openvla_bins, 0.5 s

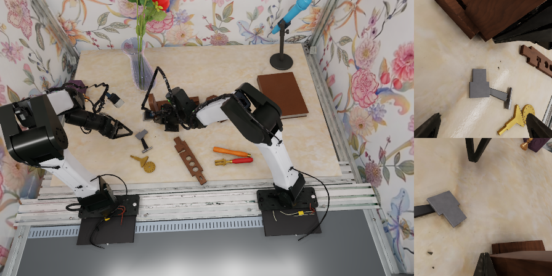R -197 -66 936, -78 10 62, -6 -99 9, 0. L -311 -32 889, 70 22 68, 62 27 -73, 93. Camera 829, -1 -47 -88

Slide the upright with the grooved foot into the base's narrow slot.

125 115 135 128 128 129 0 128 128 128 128 128 128 255
